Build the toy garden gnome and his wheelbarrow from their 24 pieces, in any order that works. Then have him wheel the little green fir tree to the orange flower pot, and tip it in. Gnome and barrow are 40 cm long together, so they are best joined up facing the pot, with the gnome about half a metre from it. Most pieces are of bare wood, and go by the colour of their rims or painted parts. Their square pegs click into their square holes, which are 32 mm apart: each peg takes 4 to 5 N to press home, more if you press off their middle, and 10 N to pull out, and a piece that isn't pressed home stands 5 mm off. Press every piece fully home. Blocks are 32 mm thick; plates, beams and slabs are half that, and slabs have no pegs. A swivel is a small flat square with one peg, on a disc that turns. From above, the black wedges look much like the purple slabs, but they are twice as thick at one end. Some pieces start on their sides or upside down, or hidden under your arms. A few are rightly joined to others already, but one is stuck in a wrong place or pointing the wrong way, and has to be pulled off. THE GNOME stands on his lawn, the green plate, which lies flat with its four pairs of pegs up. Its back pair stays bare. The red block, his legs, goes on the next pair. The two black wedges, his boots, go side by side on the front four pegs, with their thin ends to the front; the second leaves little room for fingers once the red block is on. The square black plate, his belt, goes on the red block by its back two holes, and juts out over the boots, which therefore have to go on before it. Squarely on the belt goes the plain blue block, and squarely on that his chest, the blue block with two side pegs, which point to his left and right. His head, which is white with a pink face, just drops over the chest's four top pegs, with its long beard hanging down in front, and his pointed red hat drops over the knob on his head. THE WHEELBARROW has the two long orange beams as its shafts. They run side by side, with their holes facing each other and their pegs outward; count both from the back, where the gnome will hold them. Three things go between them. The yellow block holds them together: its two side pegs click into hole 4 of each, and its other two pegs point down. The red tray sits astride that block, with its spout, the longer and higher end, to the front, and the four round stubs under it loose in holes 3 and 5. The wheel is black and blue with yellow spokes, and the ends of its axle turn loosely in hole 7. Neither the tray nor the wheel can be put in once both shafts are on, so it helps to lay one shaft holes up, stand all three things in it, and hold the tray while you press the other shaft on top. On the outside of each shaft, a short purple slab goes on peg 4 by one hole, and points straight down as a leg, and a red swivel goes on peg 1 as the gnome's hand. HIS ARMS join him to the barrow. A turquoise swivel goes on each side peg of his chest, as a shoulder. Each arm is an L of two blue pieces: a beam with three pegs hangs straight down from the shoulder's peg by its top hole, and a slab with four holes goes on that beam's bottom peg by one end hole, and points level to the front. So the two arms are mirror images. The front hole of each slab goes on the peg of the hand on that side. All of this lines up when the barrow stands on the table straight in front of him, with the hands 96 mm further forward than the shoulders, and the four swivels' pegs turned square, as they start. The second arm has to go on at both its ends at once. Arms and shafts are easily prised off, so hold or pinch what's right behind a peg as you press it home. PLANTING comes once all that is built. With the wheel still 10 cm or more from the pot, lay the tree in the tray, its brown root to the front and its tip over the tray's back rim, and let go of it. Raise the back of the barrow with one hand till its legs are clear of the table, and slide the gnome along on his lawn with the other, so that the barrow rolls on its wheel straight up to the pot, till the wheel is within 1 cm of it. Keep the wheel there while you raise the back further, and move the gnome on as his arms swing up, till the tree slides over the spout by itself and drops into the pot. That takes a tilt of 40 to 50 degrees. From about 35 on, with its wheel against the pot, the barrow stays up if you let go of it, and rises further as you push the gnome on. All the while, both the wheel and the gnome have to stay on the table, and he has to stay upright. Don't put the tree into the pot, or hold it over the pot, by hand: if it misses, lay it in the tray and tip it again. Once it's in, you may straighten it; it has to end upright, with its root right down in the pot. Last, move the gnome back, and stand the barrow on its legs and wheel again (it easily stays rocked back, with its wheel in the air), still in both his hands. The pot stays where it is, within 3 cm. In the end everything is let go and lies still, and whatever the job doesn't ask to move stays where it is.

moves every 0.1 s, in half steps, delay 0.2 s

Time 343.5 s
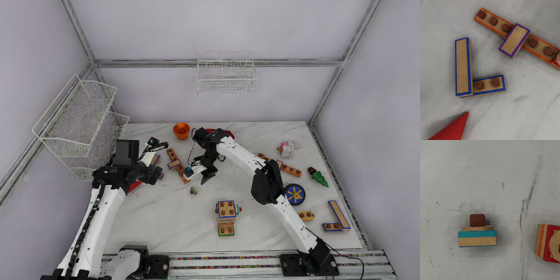C549 R492703368459587474436493576056 L448664359505578563587527460087

R498506470488496498500
R498506472488496498500
R498506472488496498500
R498504472488496498500
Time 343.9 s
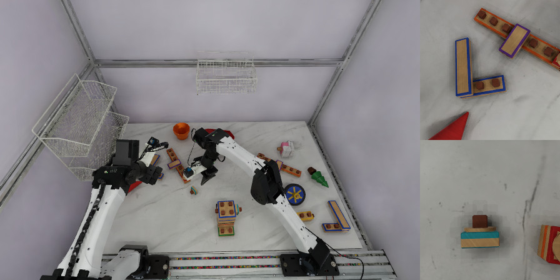C549 R492703367460587473435494576056 L448664359505578563587527459087

R496504472488498498500
R496506472488498498500
R498506472488498498500
R498506472488498498500
R498506472488498498500
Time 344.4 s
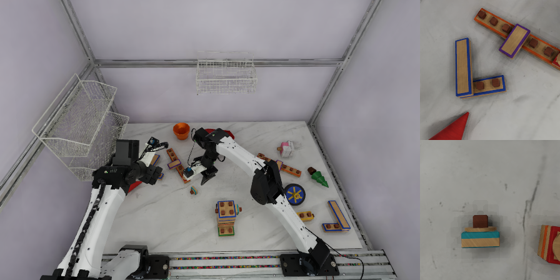C549 R492703367460587473435494576056 L448664359505578563587527459087

R498506472488498498500
R498506472488498498500
R499506474488498498500
R499508480490498497500
R501506490494500497500
R501502496
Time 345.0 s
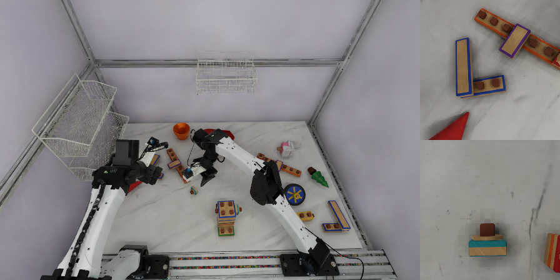C549 R492703365460586469434497575056 L448664359505578563587527459087

R500496500
R500494500
R500494500
R500494500
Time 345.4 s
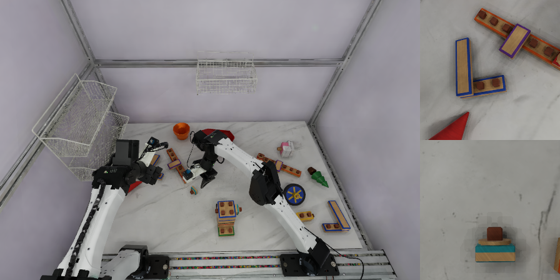C549 R492705364461586467434499575056 L448664359505578563587527459087

R500494500
R500494500
R500494500
R494516497
R489532495500498502500
R487540494
R482530498505498505500
R478520503507500507500
R480514505507500507500
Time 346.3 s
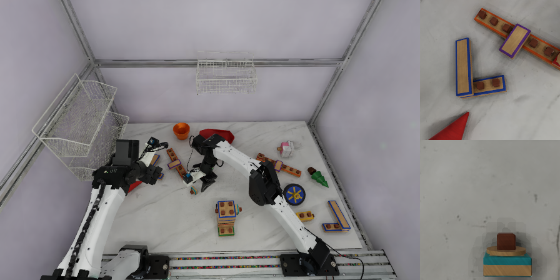C549 R492711362464586465433503575056 L448664359505578563587527459087

R481506507507502507500
R485496508507502507500
R487496508507502505500
R487494506505502505500
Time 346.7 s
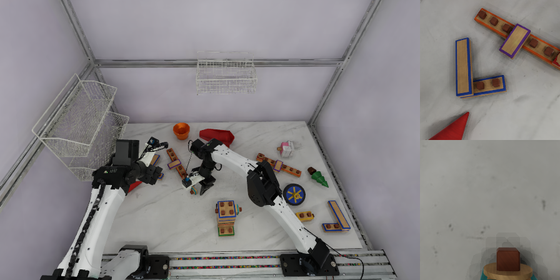C549 R491716361464586465433502574056 L448664359505578563587527459087

R486496504505502505500
R488502502504502503500
R490500503
R493494505
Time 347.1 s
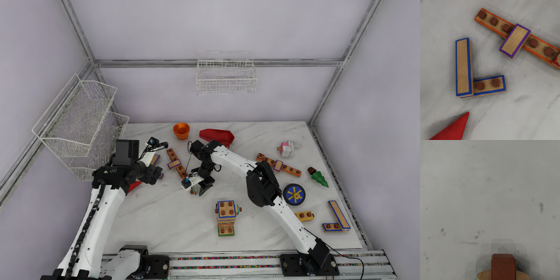C549 R490717361463586465433500574056 L448664359505578563587527459087

R494494503
R497494504
R497494504
R497494504
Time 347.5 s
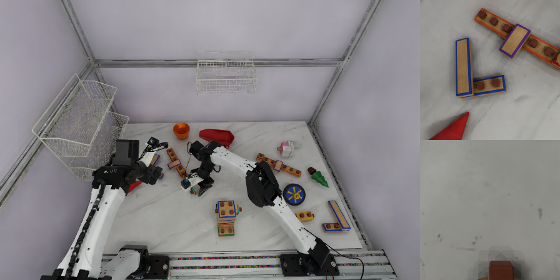C549 R489718360462586466433500574056 L448664359505578563587527460087

R497494504
R497494504
R497494504
R499494504
R501494504
R501494504
R501494504
R501494504
